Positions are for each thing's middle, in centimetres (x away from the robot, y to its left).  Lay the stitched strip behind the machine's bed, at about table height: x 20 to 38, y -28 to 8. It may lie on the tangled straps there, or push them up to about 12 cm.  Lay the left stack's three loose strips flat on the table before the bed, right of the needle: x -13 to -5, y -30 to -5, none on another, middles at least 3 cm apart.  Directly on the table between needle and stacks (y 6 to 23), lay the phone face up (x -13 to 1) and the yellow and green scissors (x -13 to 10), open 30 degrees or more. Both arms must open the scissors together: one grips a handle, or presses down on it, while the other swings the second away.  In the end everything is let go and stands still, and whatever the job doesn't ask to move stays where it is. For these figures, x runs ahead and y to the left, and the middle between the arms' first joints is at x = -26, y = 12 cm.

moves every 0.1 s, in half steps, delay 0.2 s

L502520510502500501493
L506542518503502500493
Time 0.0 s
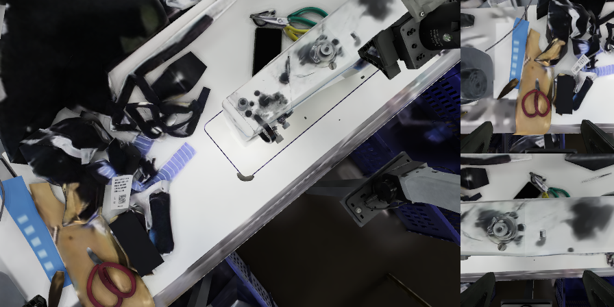C585 R563618308474590535580500560093 L420616200470588537579502561092

L516578531504504501480
L524596537509502505483
L534618540512502504474
L537630537510500503481
L540638533510500503476
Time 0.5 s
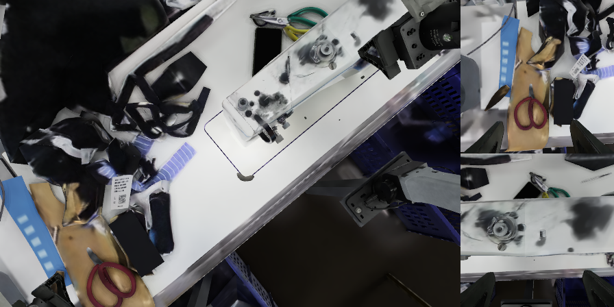C585 R563618308474590535580500560093 L422635209471586542583501556060

L541640528510498503484
L542632521512498504492
L540624517510496503500
L532592508509496502500
L522564502506494502500
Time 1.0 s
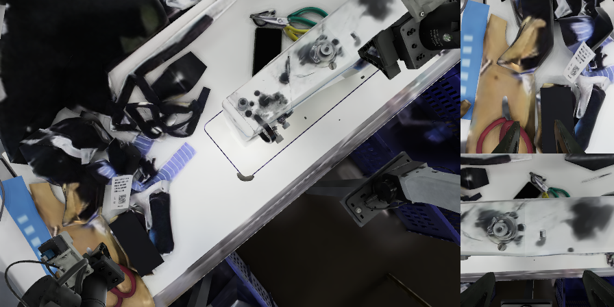C585 R563618308474590535580500560093 L431666217470581550585499553036

L507530501504494501500
L502512501
hold
L497498503
L497498503
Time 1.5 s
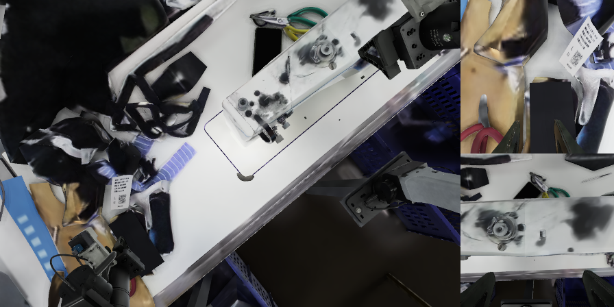C585 R563618308474590535580500560093 L434674217470581551584498554036

hold
hold
hold
hold
hold
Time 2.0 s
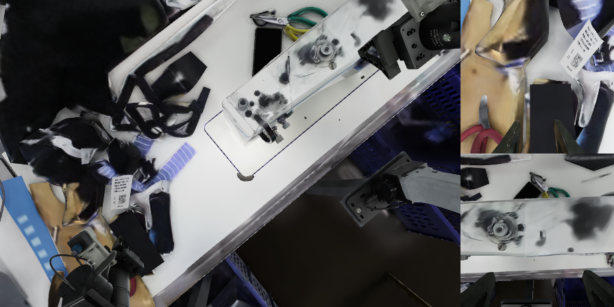C585 R563618308474590535580500560093 L433674217469580551584498555036

L505532494489502494500
L510566488477502487500
L514574483473502486500
L513560484477502487500
L510538488486502492500
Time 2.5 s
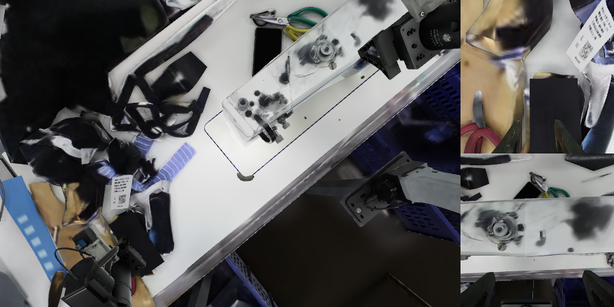C585 R563618308474590535580500560093 L435683215474587542584499555036

L507528488489502494500
L506522489491502495500
L506520489491502495500
L506516489493502497500
L506516489493502497500
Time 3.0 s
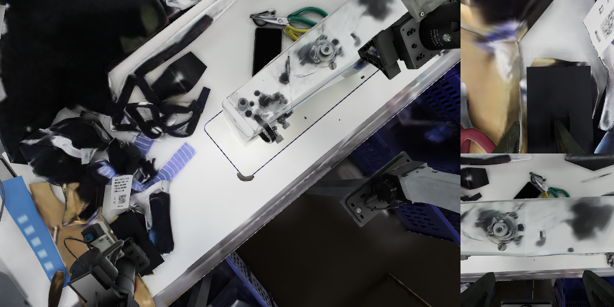C585 R563618308474590535580500560093 L435687214476589539584499554036

L506514489493502497500
L506514489493502497500
L506514489493500497500
L506512489493500497500
L506512489494500498500
L505512491494502498500
L506512489493502497500
L506512489493500497500
L506512489494500498500
L505512491
L506512489494502498500
L506512489493502497477
L506512489493500497477
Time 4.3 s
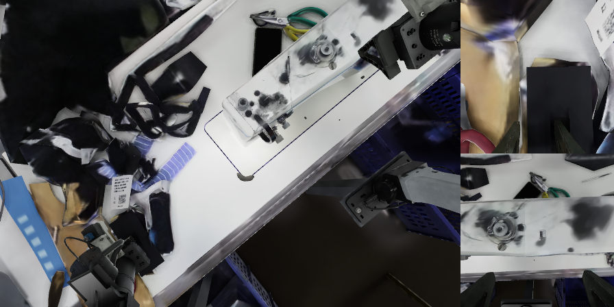C585 R563618308474590535580500560093 L435687214476589538584499554036

L507514488493500497488
L506512489495500496494
L506512489495502496494
L506512489495502496494
L505506491497500497504
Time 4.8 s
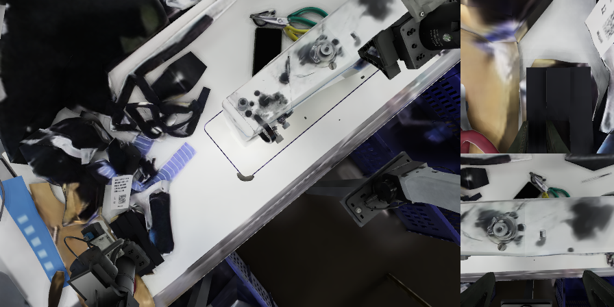C585 R563618308474590535580500560093 L435687215476589538584499554019

L505500494498500499500
L503486497504500501500
L499470502511500506500
L495446509520502511500
L492422517529502515500
L489430520524500514500
L493452515518500509500
L495472509509500505500
L495474509509502505500
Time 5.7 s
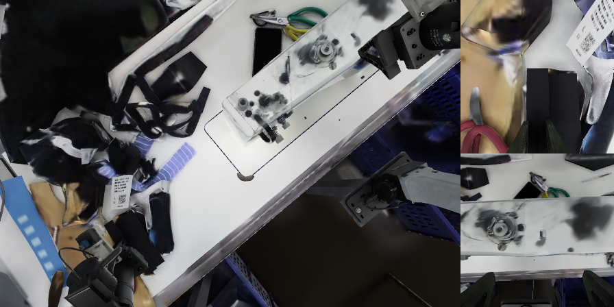C585 R563618308474590535580500560093 L435680215472584546584499554019

L495474509509502505500
L495474509509500505500
L495478509507500503500
L497484507
L498488506
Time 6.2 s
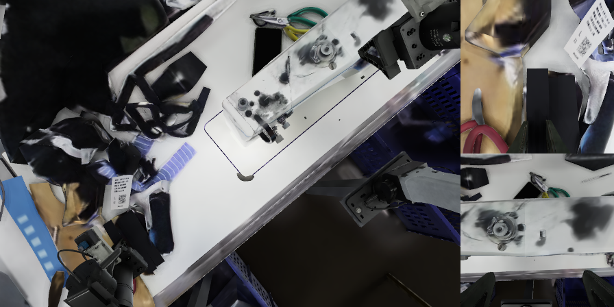C585 R563618308474590535580500560093 L435678215471583547584499554019

L498490506
L498492506
L498492506
L498492506
L498492506
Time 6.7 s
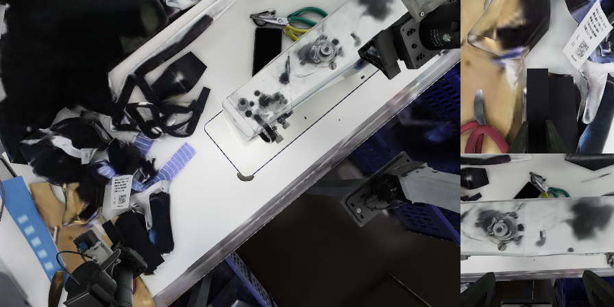C585 R563618308474590535580500560093 L435678216470583548584499554019

L498494506
L497496503
hold
hold
hold
hold
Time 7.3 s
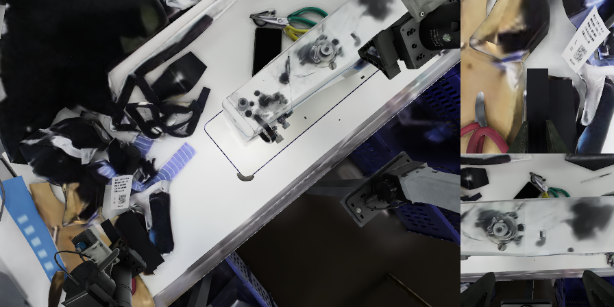C585 R563618308474590535580500560093 L434677216470582549584499554019

hold
L501476498
L501452498
L535428518500508503500
L569420535497518503500
L603448544492524504500
L612474546491522505500
L624498541489520504500
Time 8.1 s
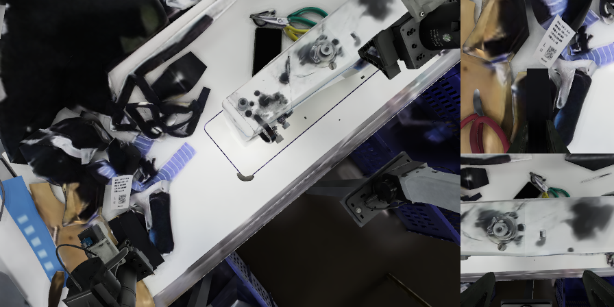C585 R563618308474590535580500560093 L446665220477585548590500543019

L628512539486518504500
L632512537488518506500
L634510538491518505500
L635510537495518506500
L638512536497518507500
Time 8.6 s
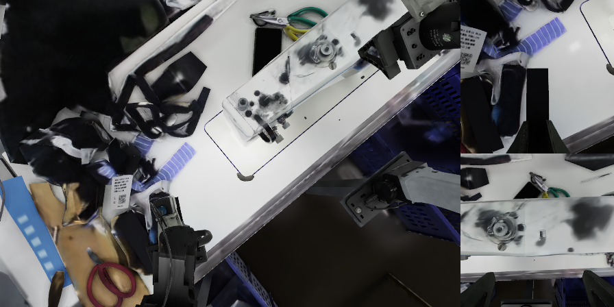C585 R563618308474590535580500560093 L478665229488588545598504518019

L638514536499518507500
L638516539499518507500
L636516545502518507500
L638518549505520507500
L634522557506520505500
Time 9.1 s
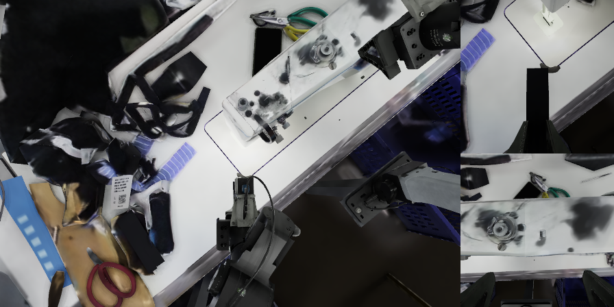C585 R563618308474590535580500560093 L511665238496589546600506497019

L633524564507520503500
L632526575510520500500
L631528580510522500500
L627534585511522499500
L626538589513524497500
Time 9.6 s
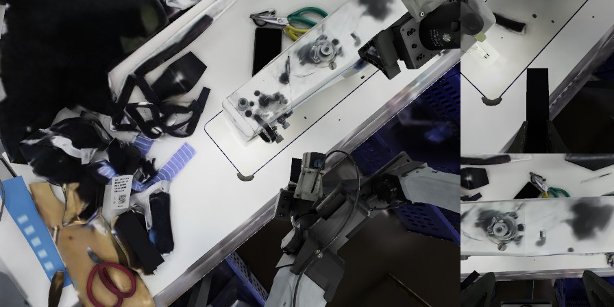C585 R563618308474590535580500560093 L542668252505586551598505482019

L622546591512524494500
L624552592512526494500
L608574579509524495500
L594594568508522496500
L556606535503516500500
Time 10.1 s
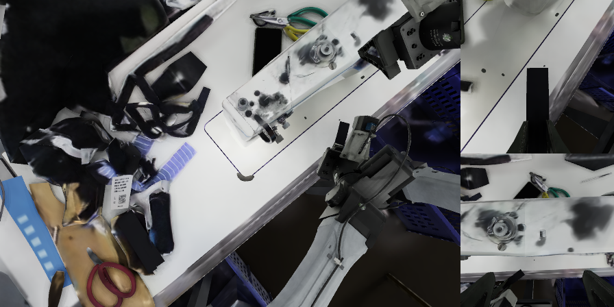C585 R563618308474590535580500560093 L568672274519578559595500470019

L528606510499510502500
L509586495496506505500
L500580487495504506500
L495578483492504509500
L492578481490504510500
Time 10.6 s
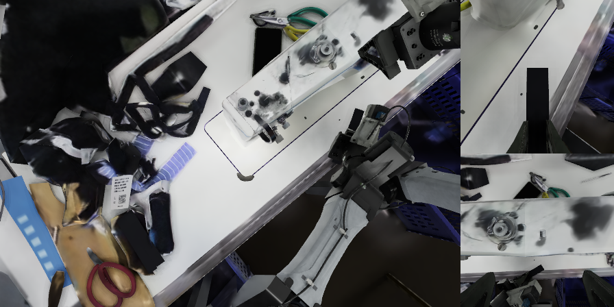C585 R563618308474590535580500560093 L576682281525574563594497465019

L494568482490504510517
L494564482491504508517
L493562484492502509511
L493562484492502509500
L494552485492502509500
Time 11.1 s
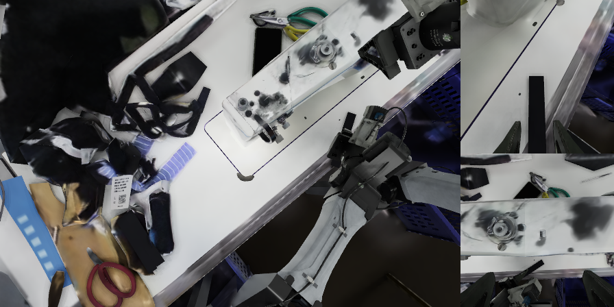C585 R563618308474590535580500560093 L576685280525575562593498465035

L498532490495502506500
L499510494
hold
hold
L500494500
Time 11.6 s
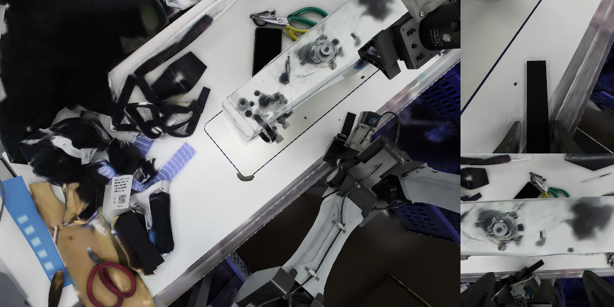C585 R563618308474590535580500559093 L575692278523578559593500463035

L500494500
L500494500
L500494500
L500494500
L500496500
L500494500
L500496500
L500496500
L500496500
L500476500
L500454500
L488418490500498500500
L477386481501494498500
L444382458501488498500
L418392436502482501500
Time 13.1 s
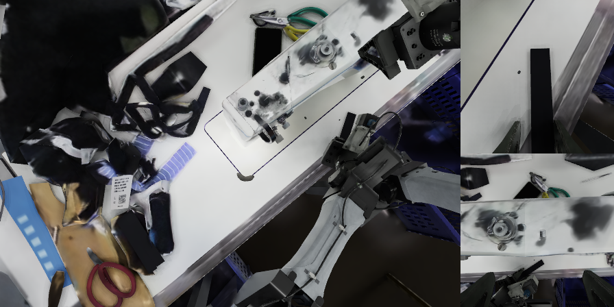C585 R563618308474590535580500559093 L571690274518583553593504463035

L390418419499476504500
L379444415496472505500
L367462416497470503500
L361466424499466502500
L357466436501464498500
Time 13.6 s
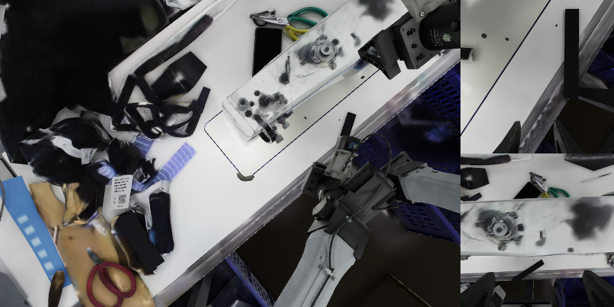C585 R563618308474590535580500559093 L549679254506587548596509472035

L348464449504462495500
L341470459506460492500
L341476464506460489500
L339482470507460488500
L342486473507460488500
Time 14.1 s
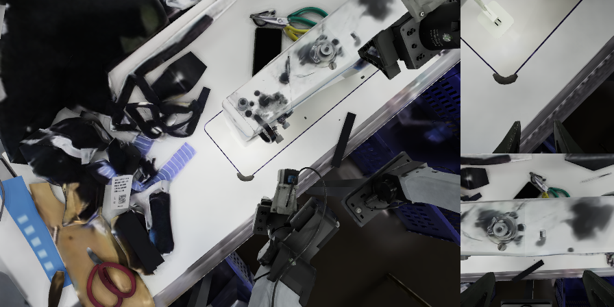C585 R563618308474590535580500559093 L514676237494589544599510495035

L344490474507462488500
L345494475510464488500
L345496475512466489500
L346498474512468492500
L349498471517468495500
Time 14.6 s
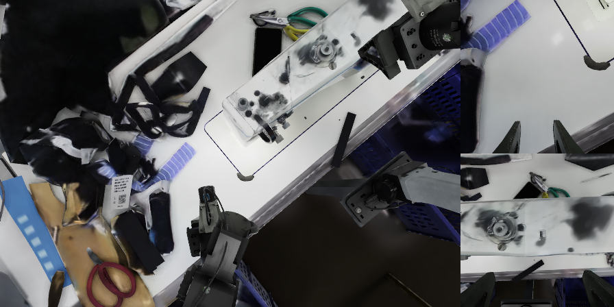C585 R563618308474590535580500559093 L481677230486589544597504522035

L349498468517468498500
L356498466520470501500
L363498469520474504500
L398498474517482504500
L428496481513490503500
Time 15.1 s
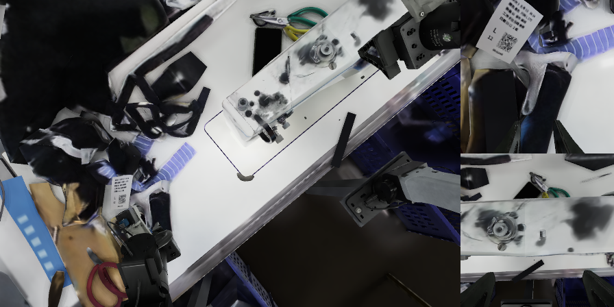C585 R563618308474590535580500559093 L445678222472583548586499551035

L464494494512498502500
L483492502509502502500
L495490506507502501500
L495490506507500501500
L493488505507500501500
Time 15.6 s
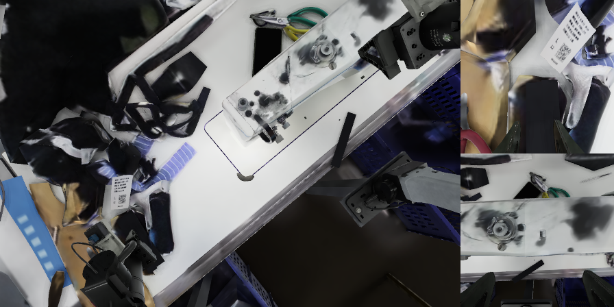C585 R563618308474590535580500559093 L439678220470582549584499554035

L493490505507500501500
L495492506
L497496503
hold
hold
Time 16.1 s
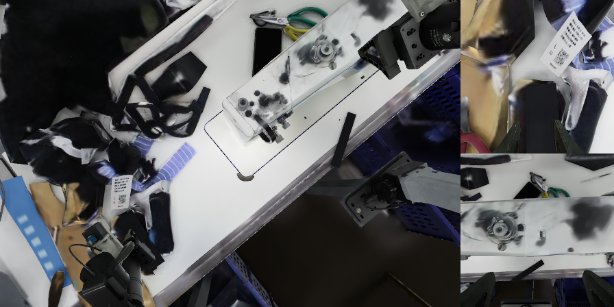C585 R563618308474590535580500559093 L439677220470580552585498553035

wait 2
L501520496493500497500
L503542490485500493500
L505558484479500491500
L508564481476500488500
L508552481479500491500
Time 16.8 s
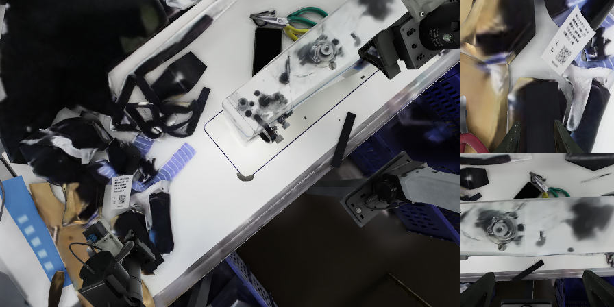C585 R563618308474590535580500559093 L439681219471583548584498554035

L508544483482500493500
L507528488488500496500
L506522489490500497500
L505518491493500497500
L505518491493500497500
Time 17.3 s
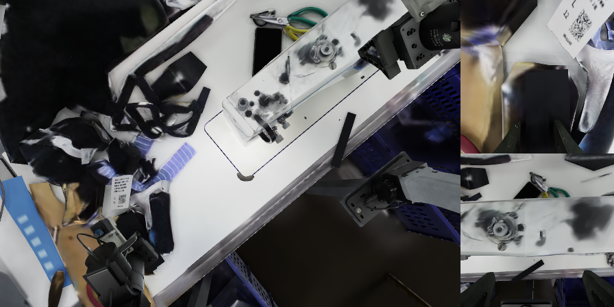C585 R563618308474590535580500559093 L439686218474587542584499554035

L505518491493500497500
L505518491493500497500
L505516491493500497500
L505514491494500498500
L503514493494500498500
L505514491494500498500
L505514491494500498500
L505514491494500498500
L505514491494500498500
L505514491494500498500
L505514491494500498500
L506514492494500498500
L506514492494500498478
L505514491494500498478
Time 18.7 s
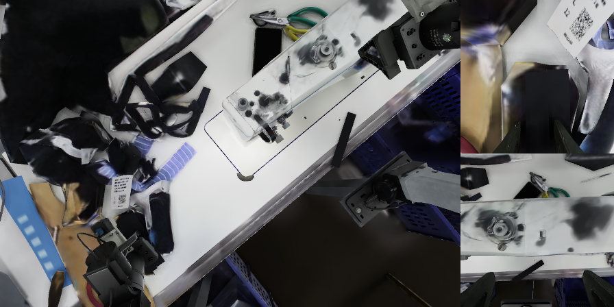C585 R563618308474590535580500559093 L439687218474587542584499554035

L506514489493500497488
L507514488493500497494
L506512489494500498494
L505510491494500498494
L503504493497500497505
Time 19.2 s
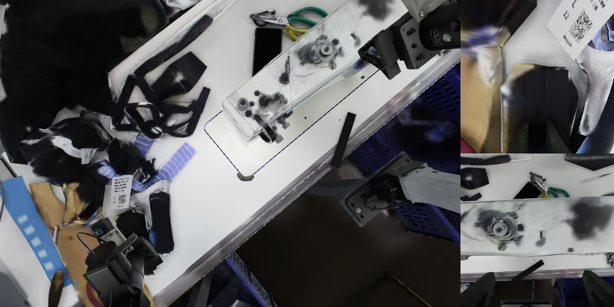C585 R563618308474590535580500559093 L439687218474587542584499554019

L502498494500500500500
L502484501504500501500
L499470504509500505500
L497444510519500508500
L493422518528500513500
L491428524528500513500
L493450518519500508500
L496470512512500504500
L496474512512500504500
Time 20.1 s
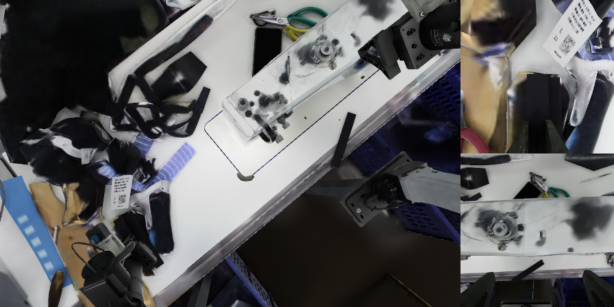C585 R563618308474590535580500559093 L439680218472583548584498553019

L496474512512500504500
L496472512511500506500
L496474512509500505500
L495482509507498503500
L495488509
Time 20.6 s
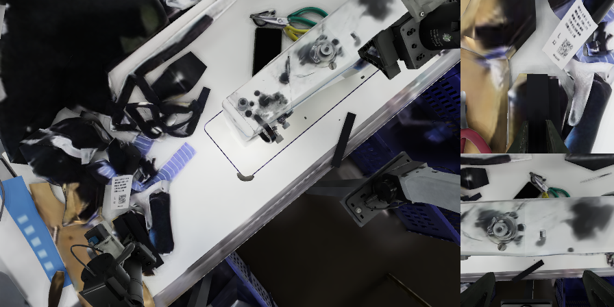C585 R563618308474590535580500559093 L439678219471581550584497553019

L497490507
L497494503
L497494503
L497494503
L497496503
L497496503
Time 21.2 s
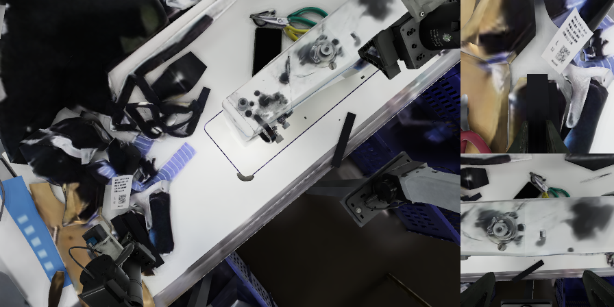C585 R563618308474590535580500559093 L439678219470580552584497554019

L497496503
L497496503
L499496504
L500496503
L500496503
L500496503
L499496502
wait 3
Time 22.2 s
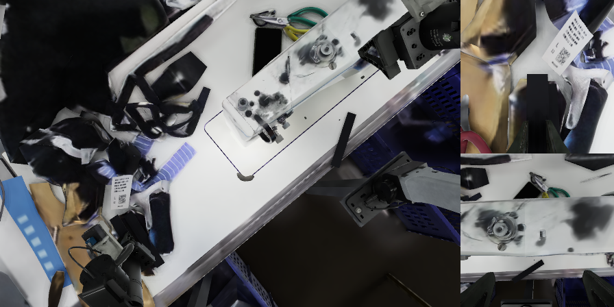C585 R563618308474590535580500559093 L438677220469580552584497554019

hold
L502474501
L502448501
L540432517496512502500
L580432531490522502500
L618464541485528503500
L630490543485528506500
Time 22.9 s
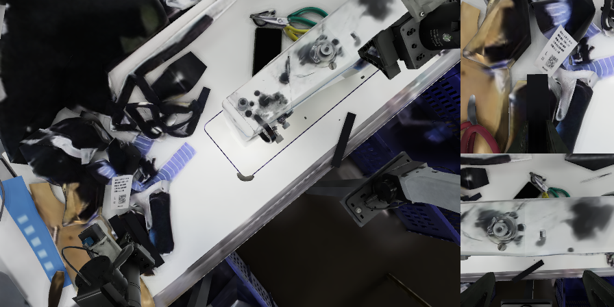C585 R563618308474590535580500559093 L446667222474582551588499547019

L639518538481528505500
L641528529479526506500
L644524529484526507500
L644522529488526508500
L644524529490524510500
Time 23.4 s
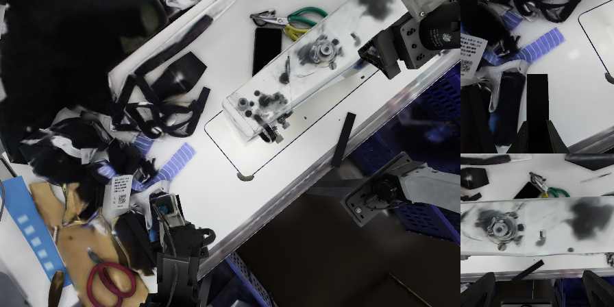C585 R563618308474590535580500559093 L479665232486585550598505519019

L644526529491526511500
L646528533492526509500
L642528537495526509500
L639532548497526507500
L637534556496526505500
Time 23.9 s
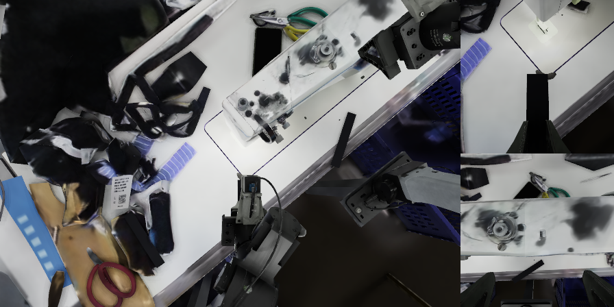C585 R563618308474590535580500559093 L517667242497586551599508492019

L632538573499526502500
L630542581498528499500
L626548589498530496500
L627552595498532493500
L612576588498530493500
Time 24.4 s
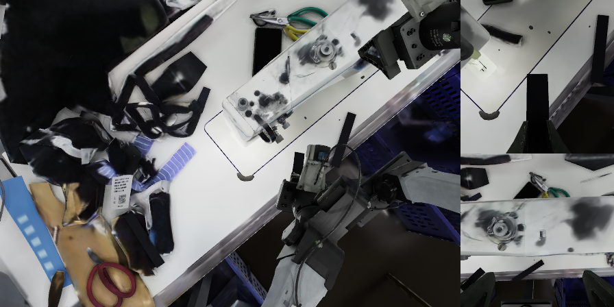C585 R563618308474590535580500559093 L546669261509584554597505477019

L598596579495530493500
L559614542491522498500
L527620514492516501500
L505600494492510504500
L493590487489506507500
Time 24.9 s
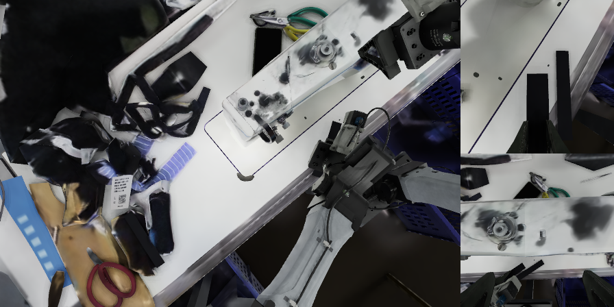C585 R563618308474590535580500559093 L563680274521581555594499466019

L485588480486504512500
L484582479486504512500
L484574479487504510517
L485568480487504510517
L485568480487504510511
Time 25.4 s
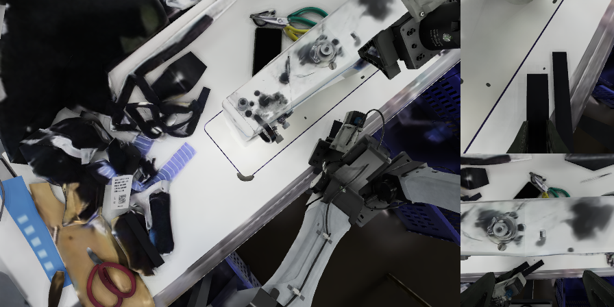C585 R563618308474590535580500559093 L564683275523580556594498465025

L485566480487504510500
L487560482488504508500
L489540488492502507500
L494514498
L497498503
